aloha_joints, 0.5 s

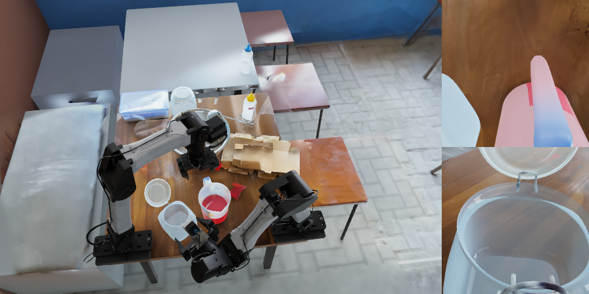R joints 115 107 49 0 68 51, -7 78 92, 75 58 -32, 62 -78 6, 95. L joints -59 104 98 -86 3 -73, 161 24 176, -6 0 -100, 23 -97 -1, 82. Camera -376 18 1111, 56 -7 -83, -12 -99 0
[-1.032, 1.819, 1.713, -1.497, 0.054, -1.272, 0.87, 2.004, 1.859, 0.863, 0.007, 1.181, 0.883, 1.00]

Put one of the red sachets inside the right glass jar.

[-1.183, 2.057, 1.799, -1.181, -0.414, -1.646, 0.75, 2.036, 1.774, 0.935, -0.226, 1.219, 1.017, 1.00]
